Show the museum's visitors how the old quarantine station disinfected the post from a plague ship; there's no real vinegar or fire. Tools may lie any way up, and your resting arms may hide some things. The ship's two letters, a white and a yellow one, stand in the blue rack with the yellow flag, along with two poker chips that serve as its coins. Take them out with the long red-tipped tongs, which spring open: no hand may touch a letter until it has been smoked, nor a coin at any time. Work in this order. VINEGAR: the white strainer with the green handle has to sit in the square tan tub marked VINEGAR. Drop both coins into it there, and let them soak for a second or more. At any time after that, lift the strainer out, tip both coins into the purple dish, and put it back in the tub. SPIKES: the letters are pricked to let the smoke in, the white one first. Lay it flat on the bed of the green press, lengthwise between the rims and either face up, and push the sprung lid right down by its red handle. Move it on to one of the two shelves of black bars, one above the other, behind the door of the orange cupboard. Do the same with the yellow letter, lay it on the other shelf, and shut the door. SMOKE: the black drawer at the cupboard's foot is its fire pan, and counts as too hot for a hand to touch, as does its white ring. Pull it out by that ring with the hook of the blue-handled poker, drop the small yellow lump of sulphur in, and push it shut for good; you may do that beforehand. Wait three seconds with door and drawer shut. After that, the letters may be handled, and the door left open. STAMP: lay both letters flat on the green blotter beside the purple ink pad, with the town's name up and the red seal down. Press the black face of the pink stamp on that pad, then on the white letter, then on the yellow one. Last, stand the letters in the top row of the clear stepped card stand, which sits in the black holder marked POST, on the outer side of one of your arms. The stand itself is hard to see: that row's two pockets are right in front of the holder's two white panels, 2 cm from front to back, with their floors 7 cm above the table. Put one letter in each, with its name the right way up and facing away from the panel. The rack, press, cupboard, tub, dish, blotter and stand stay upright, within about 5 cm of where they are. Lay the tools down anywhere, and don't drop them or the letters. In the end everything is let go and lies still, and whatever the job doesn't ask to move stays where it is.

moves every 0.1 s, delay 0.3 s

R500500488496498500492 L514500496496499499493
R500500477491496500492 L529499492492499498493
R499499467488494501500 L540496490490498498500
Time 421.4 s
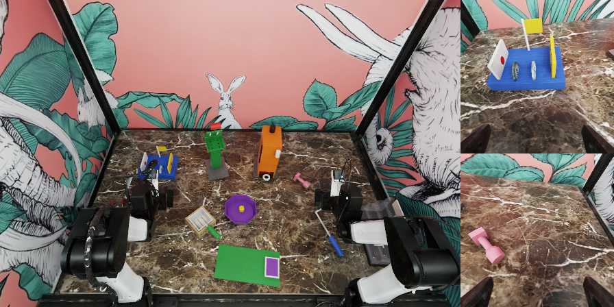C550 R594704381511547587599488494095 L432708380495548588600508501095

R499499474490495500500 L525491495493496499500
R497508470486493500492 L521491496493493499493
R496516464482492500492 L523495493491493499493
R497514458481491501495 L533494491490494499500
R496511465485492501500 L525492494493495499500
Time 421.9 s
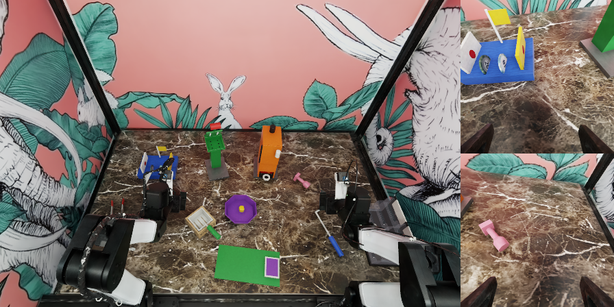C550 R594700374507552585599488499085 L446708377500557583600506496087

R494513464483491501492 L522493493493493500493
R493513461481490501492 L525495491491493500493
R494508457481490501500 L533494490490494500500
R495502467486491500500 L525494493492495500500
R495499469487491501492 L521500491490494501493
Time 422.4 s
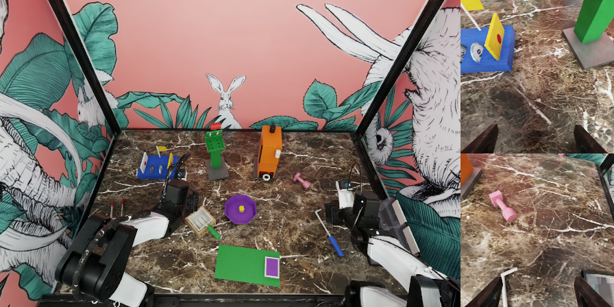C550 R593703363500565576599489509073 L459708374499566575600505497078

R495498468486491501492 L523503488488494502493
R496496464485491501500 L531500488488494502500
R495495472489492501500 L525498491491495501500
R494496470488492501492 L521499490490494502492
R494497467487491502492 L522501488489495502492
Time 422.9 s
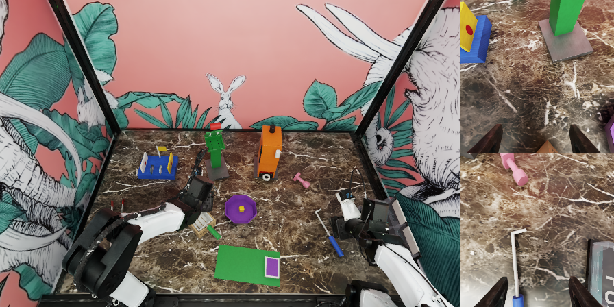C550 R593704350494577563598492518064 L474706371501574568600502497070

R496494464486491502500 L530499488488495502500
R496493471489492501500 L524499488491496502500
R495495475491493501493 L522500486489496503493
R495497478492494501493 L523503484487495503493
R498496479493495501500 L532502483485496503500
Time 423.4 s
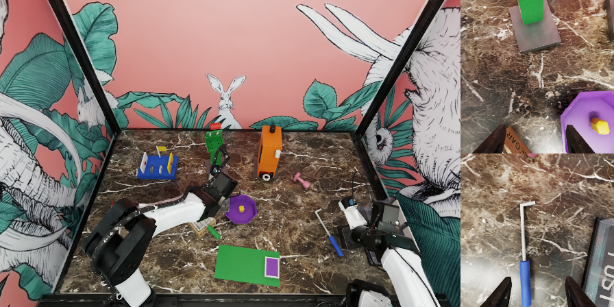C550 R594704339491585552597495526056 L489705368502581559600500497062

R498494484495495501500 L525502483488497502500
R496503489496496502500 L523502485489498502494
R494510493496496502500 L520502488491498502494
R493515495496497503500 L524501492492498501500
R493520494495498503500 L523501492493499501500
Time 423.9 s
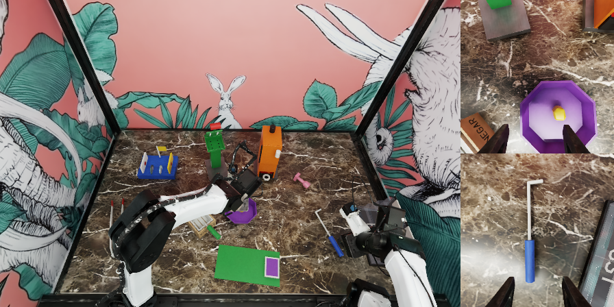C550 R594704333489589544595497530050 L503704364502587549600499499055

R494518495495498503500 L516501492494499501500
R495510497497498502500 L505506495495499502500
R496505498 L498510496496499503500
R495503497 L495513497497499504500
R495503495 L495513498498499504500
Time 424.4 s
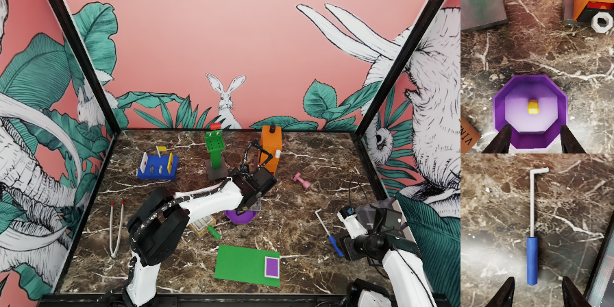C550 R594709332488590541595499531050 L513704363504590544600496500051

R495503495498499502500 L495514499498499503500
R495503494498499502500 L494514499498499503500
R495503495 L494516499498499503500
R496502496 L494514498498499503500
R497501496 L495511497498499503500
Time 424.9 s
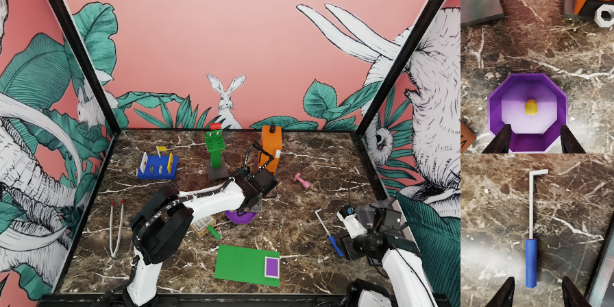C550 R594709332488590542595498531050 L514707363503591542600497500051

R498501497 L495508497498499503500
R499500498 L494507498499499503500
L494507498498499503500
L494507497498500503500
L494507497498500503500
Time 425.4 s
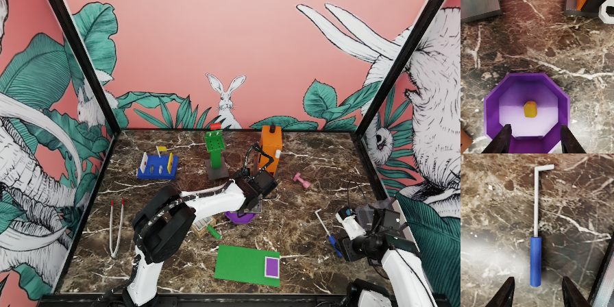C550 R592710331486591540595500532050 L514708363503591542600497500051

L495505498499500503500
L496503498
L496502499
L497500499
L497500500
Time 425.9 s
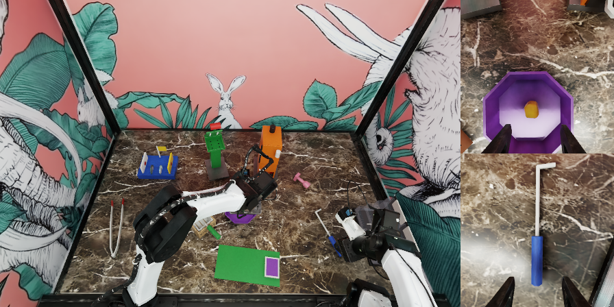C550 R592710331486591539595501532050 L513710362502591541600498500051

L498499500
hold
hold
hold
hold
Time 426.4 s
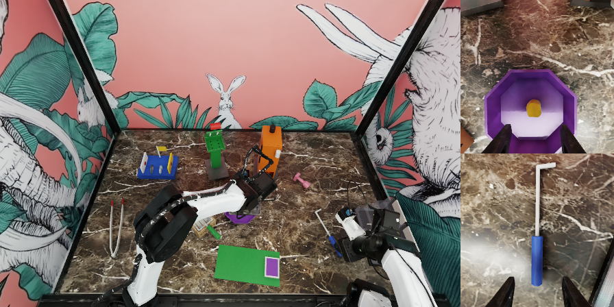C550 R592710331486591539595501532050 L512710362501592540600499500051

hold
R500506505 L501505503
R501513508502501499500 L502512506501500498500
R501518510 L501517507
R500520508 L501520508
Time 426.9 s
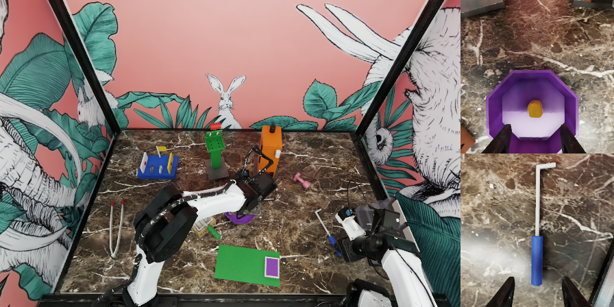C550 R592710331486591540595501532050 L512710362500591541600500500051

R501515509 L503516509
R502512509502502499500 L505511508502501497500
R503510507501502499500 L505508507502501498500
R502510504 L504508506
R501510503 L503509506
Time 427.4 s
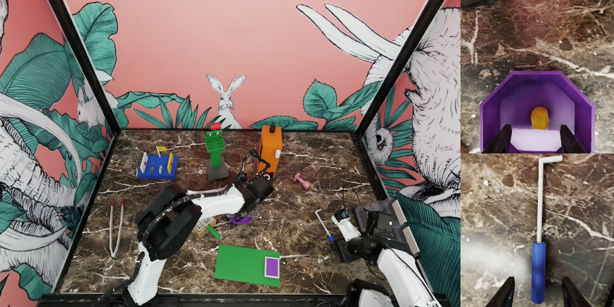C550 R591716332485590540594501534050 L511716363499591540600500501051

R501511502 L502510506
R501510501499502499500 L501509506
R502507501 L502506506
R502504502 L503503505
R502503501 L503502504
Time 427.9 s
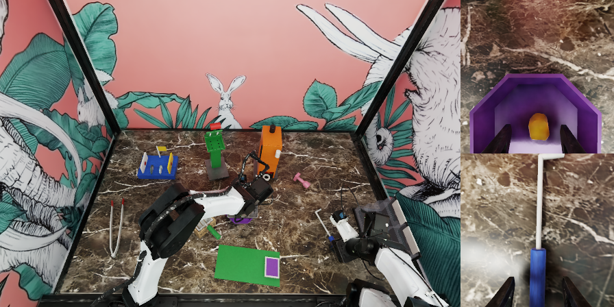C550 R591720333484590540594501534050 L511720364500591541600500501051

R502503500 L503502504
R502503500 L503502503
R502503499 L502502503
R502502500 L501501502
hold
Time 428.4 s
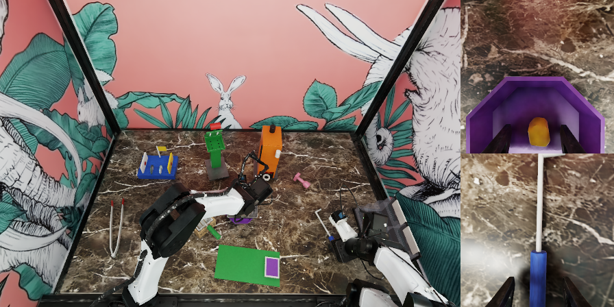C550 R591720333485590540594501533050 L511720364500591542600499501051

hold
hold
hold
hold
R500500499500500500460 L501500499499500500460
